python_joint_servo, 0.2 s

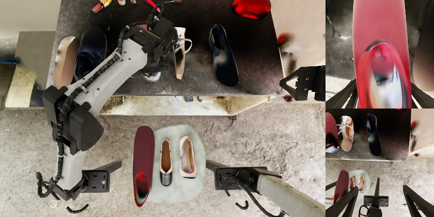R joints -11 78 98 -85 -7 -12, 275 -346 305, 42 4 -91, 4 -100 -2, 93. L joints -35 137 125 -66 -12 -46, 439 41 81, 28 6 -96, 20 -98 0, 79. Camera 135 2 638, 23 -1 -97, -2 -100 1
right.servo_j([-0.200, 1.370, 1.707, -1.487, -0.117, -0.211])
right.gripper.move(0.093)
left.servo_j([-0.618, 2.398, 2.186, -1.160, -0.211, -0.797])
left.gripper.move(0.079)

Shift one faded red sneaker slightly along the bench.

left.servo_j([-0.623, 2.353, 2.240, -1.219, -0.205, -0.681])
left.gripper.move(0.054)
